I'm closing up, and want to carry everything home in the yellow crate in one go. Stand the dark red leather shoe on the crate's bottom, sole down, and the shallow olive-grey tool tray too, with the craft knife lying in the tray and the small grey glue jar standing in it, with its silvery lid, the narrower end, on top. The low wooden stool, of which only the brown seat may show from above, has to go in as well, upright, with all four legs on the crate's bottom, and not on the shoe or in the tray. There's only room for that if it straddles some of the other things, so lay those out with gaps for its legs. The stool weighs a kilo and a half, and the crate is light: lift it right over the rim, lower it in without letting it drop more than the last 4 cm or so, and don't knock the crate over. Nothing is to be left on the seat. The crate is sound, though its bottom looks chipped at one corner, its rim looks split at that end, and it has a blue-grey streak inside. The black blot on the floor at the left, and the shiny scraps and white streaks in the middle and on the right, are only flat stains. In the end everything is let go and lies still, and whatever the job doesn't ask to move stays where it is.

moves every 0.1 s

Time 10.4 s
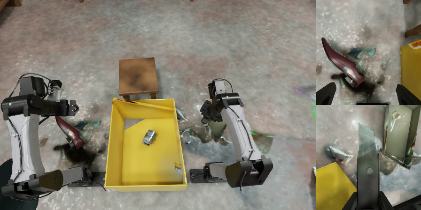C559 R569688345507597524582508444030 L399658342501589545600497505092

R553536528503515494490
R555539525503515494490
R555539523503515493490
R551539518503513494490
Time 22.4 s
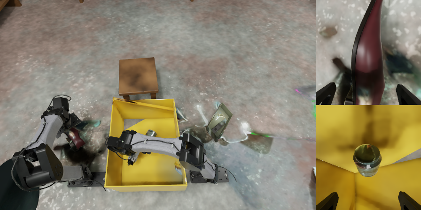C559 R486705320522585547411498545088 L373709338458590512560518578092

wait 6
R498511503500500501500 L497509504502500501500
R496522508500499503500 L493519509504501502500
R495530510501499503500 L492529507503501502500
R493529512501499504500 L493534503
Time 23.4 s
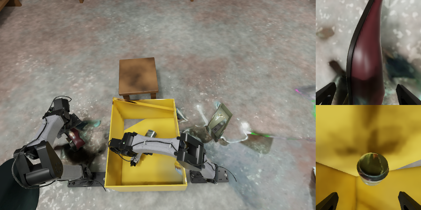C559 R488712320524585547410501544088 L371713339457590512560518578092

R490520512502500505500 L495527503
R491518511502500504500 L495521503502501502500
R492517509501500503500 L496517503
R495519508 L497518500
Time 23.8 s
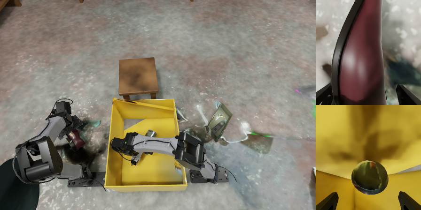C559 R488717322522585547410499544088 L370719339457589513560518578092

R496517508 L498518498500500501500
R496514507 L498514498
R495512507 L498513498499500501500
R496512506501501501500 L498513496
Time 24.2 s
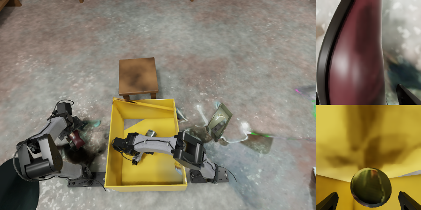C559 R489720323522585547410500543088 L370722339457589512560518578092

R497513506 L499515494498500500500
R498513506 L499515493
R498510506 L499512494
R497507506 L500509495
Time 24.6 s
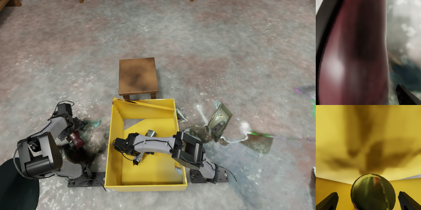C559 R490722323523585547410501544088 L369724339457590511559519578092

R495505505 L500508497
R496505505 L501507497
R496505505 L501507496
R496505504 L501507496
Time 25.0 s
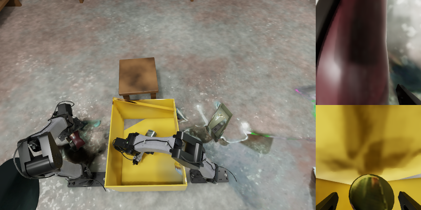C559 R489722324523585547410500544088 L369725339457590511559519578092

R497504504 L501506496
R498503502 L500503499
R498501501500500500460 L499501500500500501460
R499500501500500500460 L499500500500500501460
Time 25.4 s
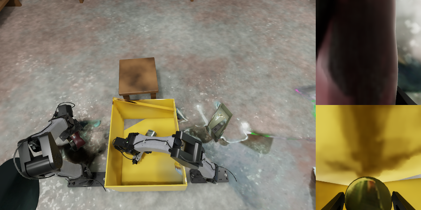C559 R489723325522585548410499544061 L369726337457590510560520578075

R500500500500500500460 L500501501501500500460
R499499500500500500460 L501501502501500500460
R499499500500500500460 L501501502501500500460
R500499500500500500460 L501501502501500500460
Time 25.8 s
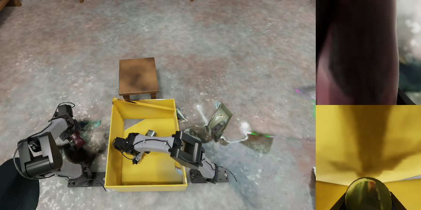C559 R489723325523585548410499544052 L369726337457589510560520577073

L501501502
L501501502
L500501502
L500501502
L500501502
L501501502
L501501502
L501501502
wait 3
R502487500500501499490 L506490496497502497490
R505476500 L512479490494505494490
R504459506502505505490 L523462493495512492490
R504446511503508510490 L532446497497519491490
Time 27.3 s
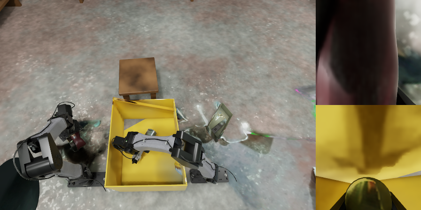C559 R489720325524585547411500545052 L372724335462592508565520574073

R507431518506512518490 L539432501501525493490
R509419522508515525490 L543426506505528494490
R513417522509517528490 L546429501505530494460
R515421522510518529490 L547432497506531494460
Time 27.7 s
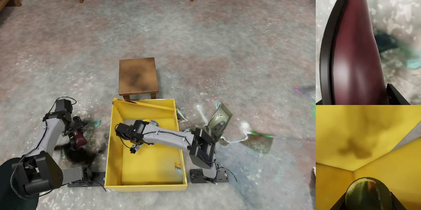C559 R491700333512585551420479556052 L385707337474595519583512555063

R516427522510518529490 L547435491505531493460
R517430522510518529490 L548436488506531493460
R517430523510518530490 L549435487507531493490
R516429523511517532490 L550435487508531492490
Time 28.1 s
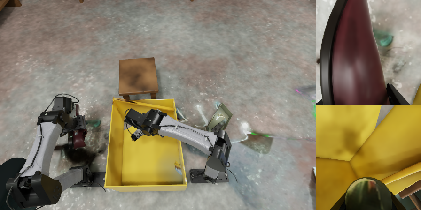C559 R498683340503582557437457565052 L399693335488595528596503529063

R517431523511517533490 L550436486509531491490
R517434523511517535490 L550437485510531491490
R517438524511518537490 L551439484510531490490
R516441524511518539490 L553441483511531490490
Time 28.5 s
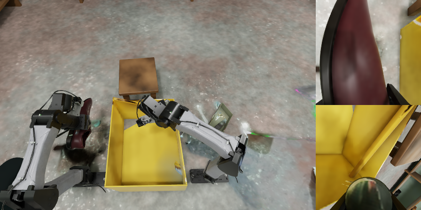C559 R508668347496576564461440569052 L413679333505594534600495500062

R519450523510518539490 L553444483511531489490
R521460522509518538490 L554447482511531489490
R525471521508517537490 L554450480510531488490
R525476521508517537490 L555453480509532488490
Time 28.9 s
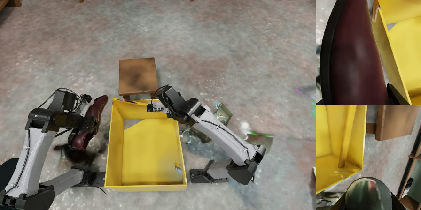C559 R518662354492571570489429570052 L426669330520592535596488475062

R526480521509517538490 L555457480507532487490
R525480522510517538490 L556461480506532487490
R526483522511516538490 L556464479505532486490
R526484522512516538490 L557464476505533485490
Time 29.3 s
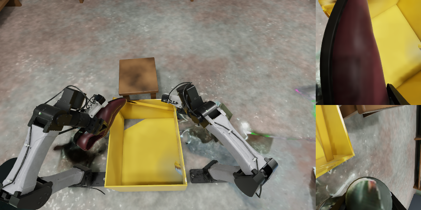C559 R534664359493567574521429567052 L441662326536589527583482448062

R528487522514516538490 L556465475505533484490
R528487522515516537490 L557465474504533483490
R528488522517515537490 L556467472503533482490
R529487522518515536490 L556468471502534482490
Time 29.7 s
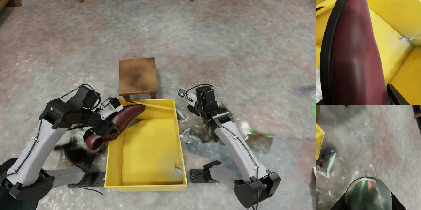C559 R553673364497563577556437554052 L459659320551586509559473424062

R530487521519514535490 L554471469502534482490
R531486520521514534490 L552473468501535482490
R532486520522514533490 L548478467501534482490
R533487519523514531490 L546482467500534482490
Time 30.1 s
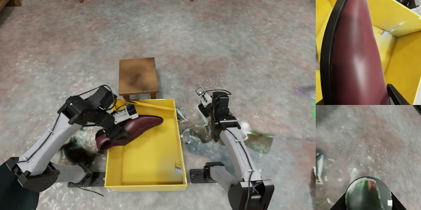C559 R569682366502559580580451534052 L473661313555583489533466412062

R534486519524513530490 L538487467499530484490
R535486518525513529490 L533491468498527485490
R536484518525513528490 L523487475499519486490
R537485518525513527490 L515483481499513487490
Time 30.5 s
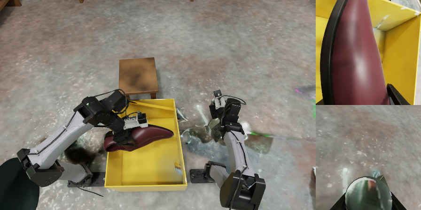C559 R586691367509554584595470509052 L480664308554581476513463408062

R539490516524513525490 L510480485499508488490
R541495513523513523490 L509479486499507488490
R538496510522511519490 L508479486498506489490
R535495509522510515490 L508479486498506489490
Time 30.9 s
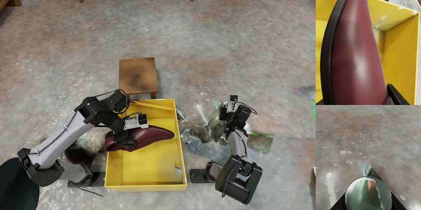C559 R601700366516551584599489488052 L480664307555580475511464408062

R521500507518505510490 L507480487498505490490
R509506506514501508490 L506482489499504491490
R498495508513498504490 L504483492500502493490
R495482510514496501490 L502486495501501494490
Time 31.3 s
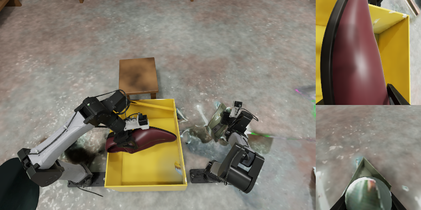C559 R607711363519553583597500478052 L482662305558576470505460408062

R495471512516496499490 L501488497501501496490
R496470512515496498490 L500492498
R496473511514496499490 L499497499
R495475510513496499490 L498502499
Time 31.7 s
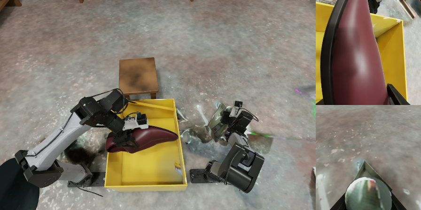C559 R607710364518550585598502479052 L483658304561574471502462408062

R496476509512497498490 L498504500
R498479507510498498490 L498503500
R500481506508499497490 L498503500
R501485505506499497490 L498503500
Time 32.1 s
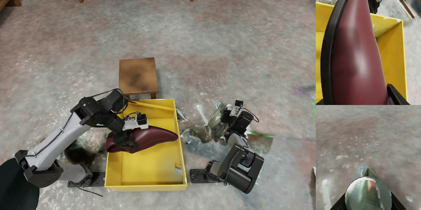C559 R606706366516543589598503481052 L483658304561574471502462408062

R501491503503500498490 L498503500
R501497501 L498503500
L499503500
L499503501
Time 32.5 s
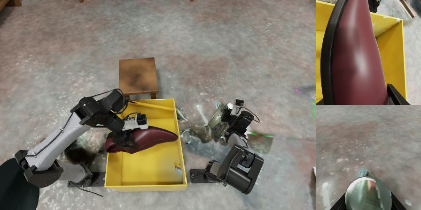C559 R606704367516541590598502481052 L482658304560574470503461408062

L499502501
L499502501
L499502501
L500502501
L500502501
L500502501
L500502501
L500502501
L500502501
L500502501
L500502501
L504507493498507498490
L509512485496515495490
L513517478494522493490
L517517472493526490490
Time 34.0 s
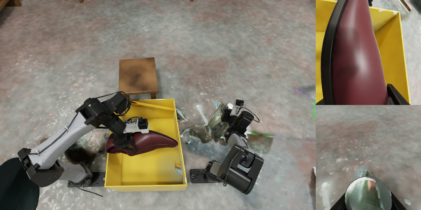C559 R607704366517541589598502481052 L483663301557573463491460409062

L516519469491527490490
L513520468489527489490
L511524470487523492490
L509528471484519495490
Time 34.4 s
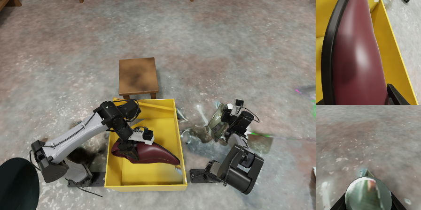C559 R607705366517542589598502481052 L486672293549567445468455417062

L508533475482513499490
L508535480481508502490
L509535484480504504490
L509533485480501506490
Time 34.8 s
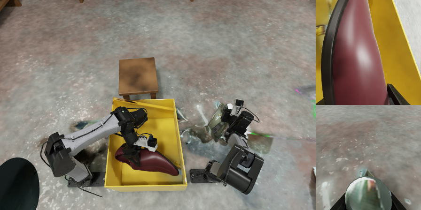C559 R607705366517542589598502481052 L487686289540562433465443426062

L508530483478498507490
L507527481476496508490
L507523481474493509490
L508521483474491509490
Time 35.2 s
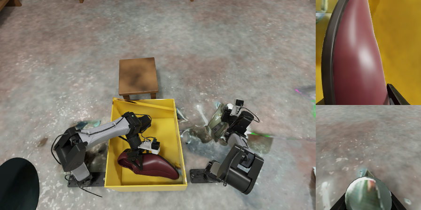C559 R607705366517542589598502481052 L488696287537556426469432434062

L508523484477492508490
L507525484479493506490
L506526485482494505490
L504526486485495505490
